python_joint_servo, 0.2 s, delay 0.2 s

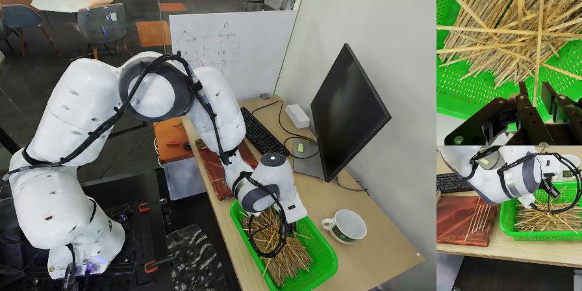R joints 22 41 -32 -122 -5 177 52, 631 -157 126, 29 -34 -89, 76 65 0, 24. Camera 249 -327 875, 25 62 -74, 95 -31 6
arm.servo_j([0.378, 0.715, -0.567, -2.131, -0.090, 3.085, 0.911])
arm.gripper.move(0.024)

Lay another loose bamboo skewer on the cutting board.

arm.servo_j([0.368, 0.760, -0.563, -2.092, -0.081, 3.102, 0.914])
